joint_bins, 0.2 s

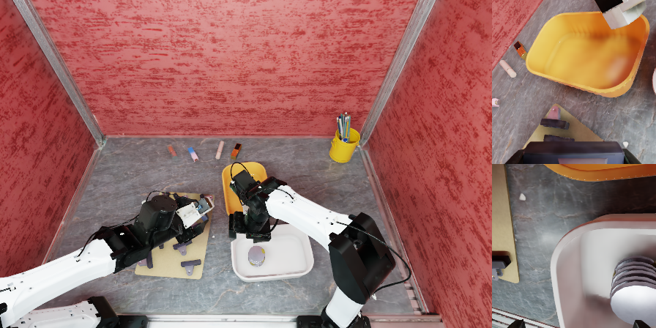R joints 41 96 73 -58 -15 40, 224 -58 114, -6 27 -96, 3 -96 -27, 65. L joints -44 66 39 -7 -7 26, 270 71 181, 68 -49 -55, -73 -53 -43, 58. Camera -128 -62 888, 63 0 -77, 0 -100 0

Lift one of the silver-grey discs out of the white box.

140 117 116 124 144 113 185 128 128 128 128 128 128 48
